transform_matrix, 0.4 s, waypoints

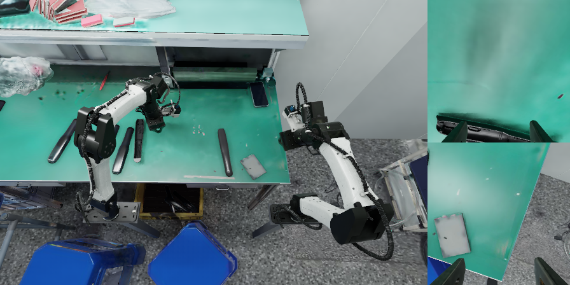R 247 -317 177, 40 14 -91, 33 -94 1, 64. L 361 216 73, 0 1 -100, -93 -36 0, 58. Camera -168 -17 951, 45 -2 -89, 0 -100 2
right matrix: 0.855 0.331 0.400 0.247 0.302 -0.943 0.136 -0.317 0.422 0.005 -0.907 0.177; gripper: 0.064
left matrix: 0.361 -0.932 0.003 0.361 -0.932 -0.361 0.006 0.216 -0.004 -0.005 -1.000 0.073; gripper: 0.058

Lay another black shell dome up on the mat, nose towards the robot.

right matrix: 0.855 0.331 0.400 0.248 0.302 -0.943 0.136 -0.317 0.422 0.005 -0.907 0.177
left matrix: 0.887 -0.461 0.018 0.337 -0.461 -0.887 -0.001 0.318 0.016 -0.007 -1.000 0.070
